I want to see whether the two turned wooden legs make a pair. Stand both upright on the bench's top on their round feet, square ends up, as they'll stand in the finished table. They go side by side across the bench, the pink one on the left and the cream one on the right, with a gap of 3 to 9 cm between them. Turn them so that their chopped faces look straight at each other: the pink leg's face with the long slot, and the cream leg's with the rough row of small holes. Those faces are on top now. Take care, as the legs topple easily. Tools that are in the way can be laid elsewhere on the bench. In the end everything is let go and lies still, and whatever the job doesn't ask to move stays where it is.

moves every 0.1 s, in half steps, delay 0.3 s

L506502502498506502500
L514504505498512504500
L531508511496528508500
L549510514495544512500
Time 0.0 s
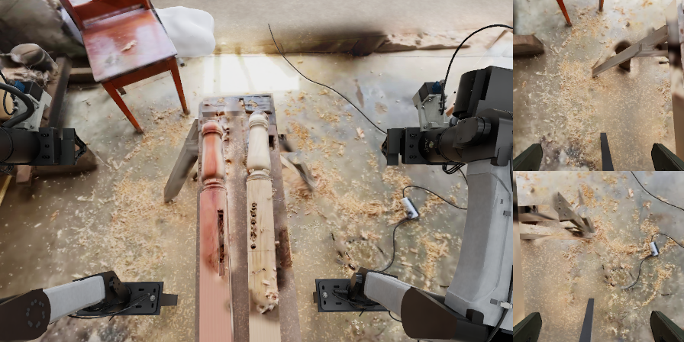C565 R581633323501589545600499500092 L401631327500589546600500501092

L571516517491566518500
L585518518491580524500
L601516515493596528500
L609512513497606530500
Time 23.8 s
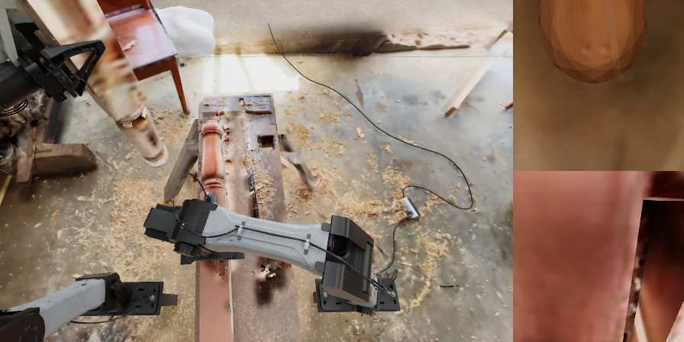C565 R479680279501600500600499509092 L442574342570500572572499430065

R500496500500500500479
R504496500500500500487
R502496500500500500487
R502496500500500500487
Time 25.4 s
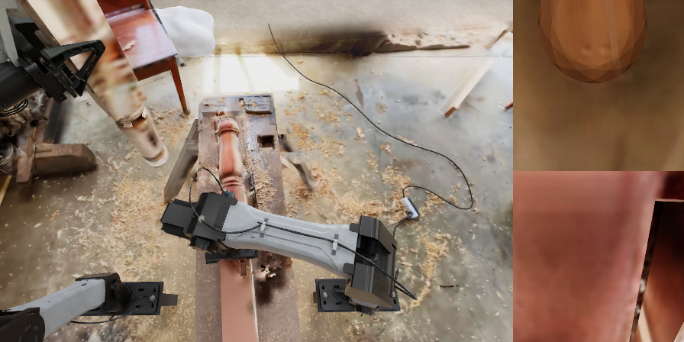C565 R496673278508600497599492508064 L442574342570500572572499430065

R527496513507498518490
R513496515507498518490
R503490516507500518490
R497490514505500516490
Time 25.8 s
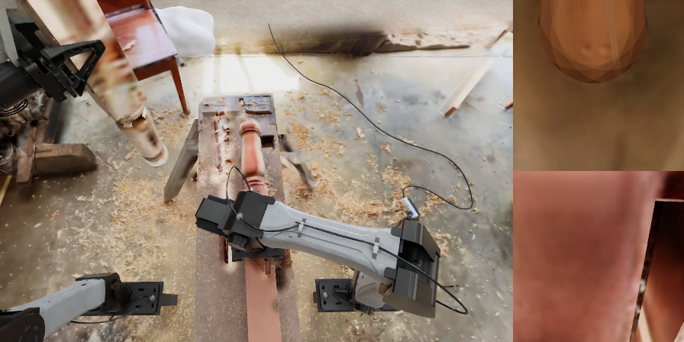C565 R506678279508600497599493507064 L442574342570500572572499430065

R497494512503500512490
R497496512502502510490
R498496510500502508490
R496494510
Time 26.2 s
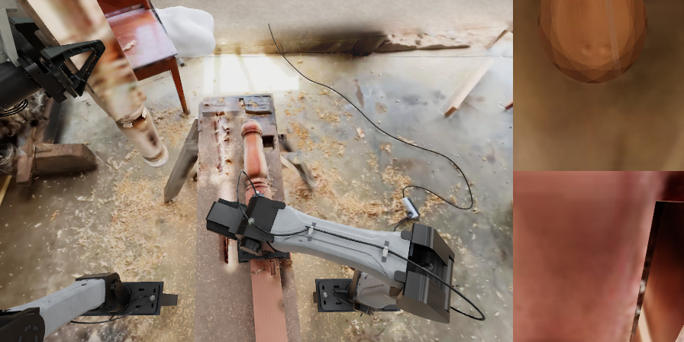C565 R507680279503600499600497508064 L442574342570500572572499430065

R496494510
R496494510
R496494510
R496494510
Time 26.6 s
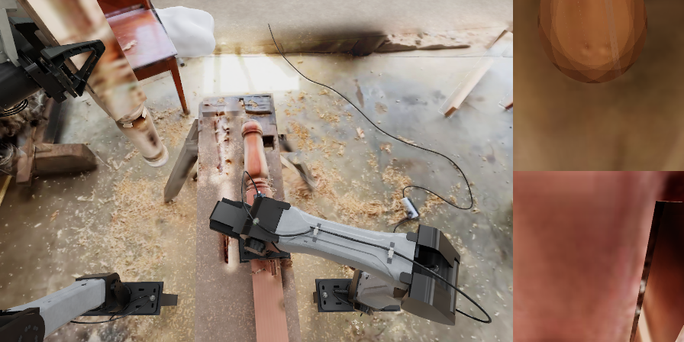C565 R507680279501600499600499508064 L442574342570500572572499430065

R496494510
R496494510
R496494510
R496494508
R496494506
R496494504
R496494504
R496494504
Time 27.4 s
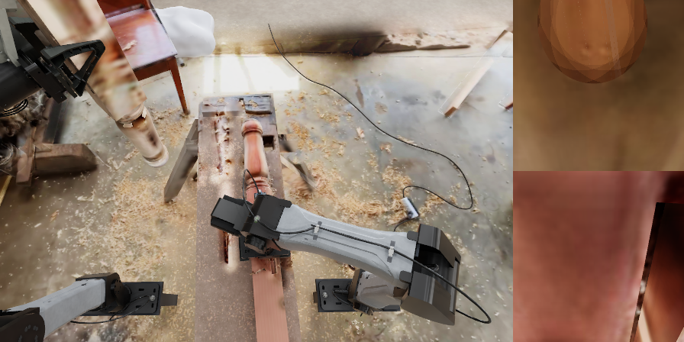C565 R507680280500600498600500508064 L442574342570500572572499430065

R496494502
R496494500
R496494498
R496494498
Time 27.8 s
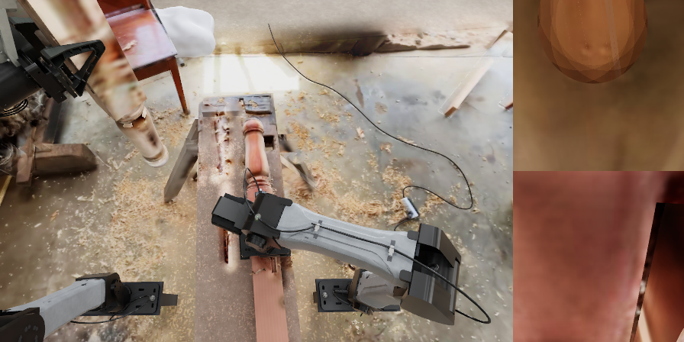C565 R507680280500600498600500507064 L442574342570500572572499430065

R496494498
R496494498
R496492498502498500525
R496490500502498500525
R494484500502498500516
R502490494
R504478496496500494500
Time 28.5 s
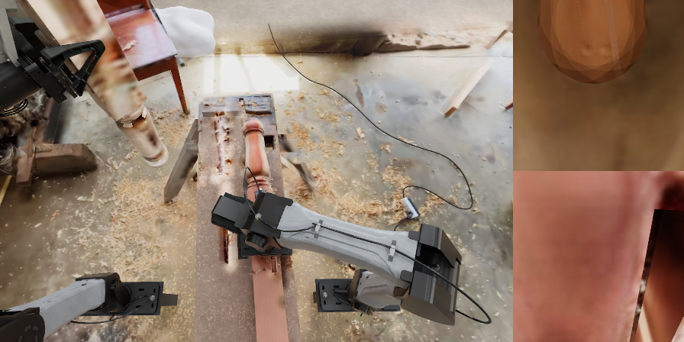C565 R506678282497600501600502507087 L442574342570500572572499430065

R502464500496500494500
R497456516496500502500
R493458530498502508500
R495472558501504516500
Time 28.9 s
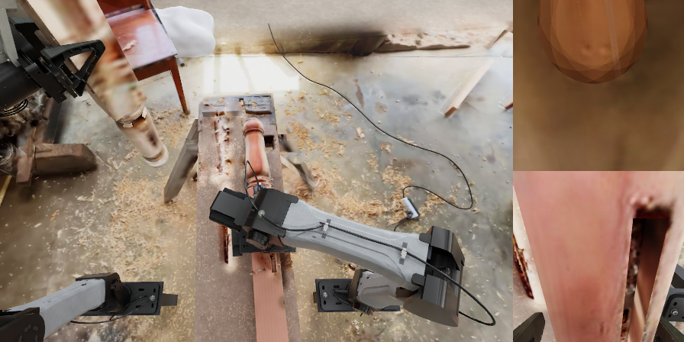C565 R506672282497600502600503507087 L442574342570500572572499430065

R493480574503504526500
R499492600512504536500
R501500614516502543500
R525512615522500537500
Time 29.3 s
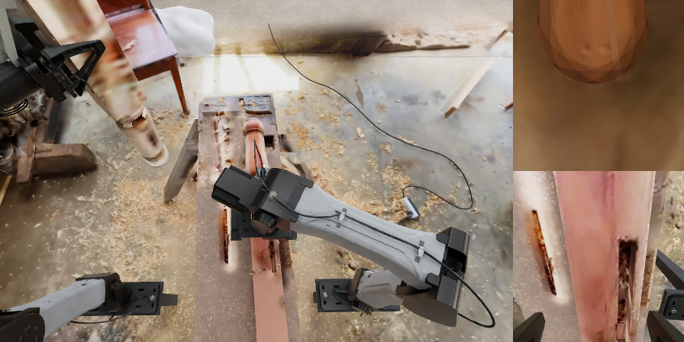C565 R505663293487599508599513501087 L442574342570500572572499430065

R541528606521498529500
R540538588521494521500
R535542574519492515500
R520556551510490510500
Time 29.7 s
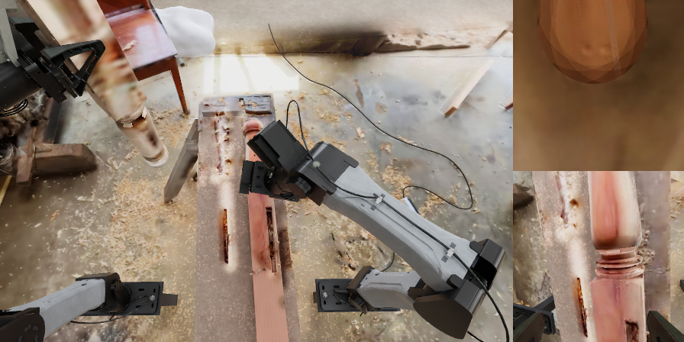C565 R506657319462586533591541498087 L442574342570500572572499430065

R510570536504488504500
R495582512494488500500
R484590501488488497500
R482590493484488495500
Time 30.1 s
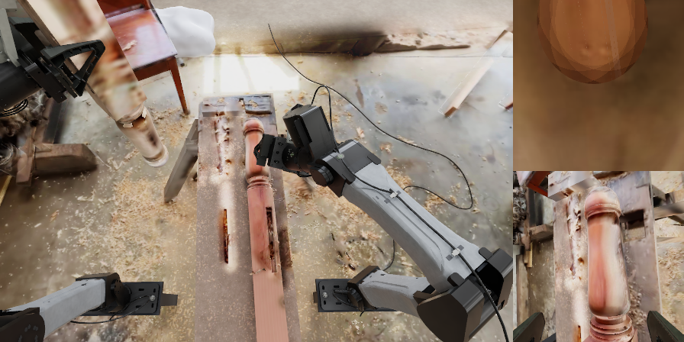C565 R512657335454574550586551504087 L442574342570500572572499430065

R485590487480490493500
R489580480480490493500
R489570480482490495500
R489566480484490495500
